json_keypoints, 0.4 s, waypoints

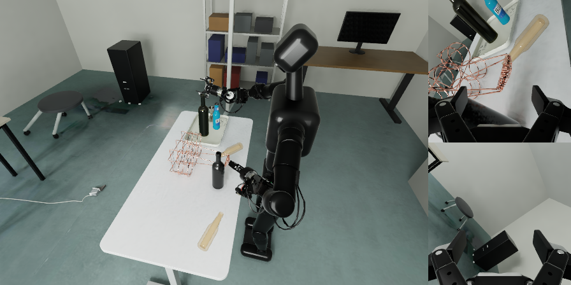R 626 -497 284, 98 -15 13, -19 -54 82, 87. L 217 108 153, 57 -73 -37, -72 -23 -65, 81. Camera 101 954 1020, 21 -74 -64, -96 -27 0
{"right": {"points": [508.6, -478.9, 267.9, 636.5, -468.0, 239.4, 616.0, -525.6, 327.7]}, "left": {"points": [148.9, 195.8, 197.3, 180.6, 96.0, 119.9, 253.9, 119.7, 185.4]}}

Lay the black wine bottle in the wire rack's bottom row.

{"left": {"points": [159.3, 243.3, 204.5, 197.0, 133.8, 142.4, 278.2, 197.0, 172.9]}}
